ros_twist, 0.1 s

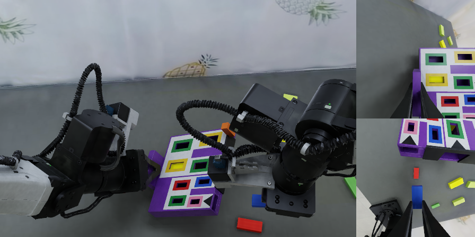R 135 -137 135, 10 7 -99, 98 -21 8, 18. L 243 51 58, 39 -64 -66, -29 -76 58, 12. Camera -183 35 808, 58 -4 -81, -7 -100 0

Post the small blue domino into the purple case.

right_twist: {linear: {x: -0.052, y: 0.064, z: 0.028}, angular: {x: -0.14, y: -0.12, z: -0.57}}
right_gripper: {position: 0.000}
left_twist: {linear: {x: 0.000, y: 0.000, z: 0.000}, angular: {x: 0.00, y: 0.00, z: 0.00}}
left_gripper: {position: 0.000}
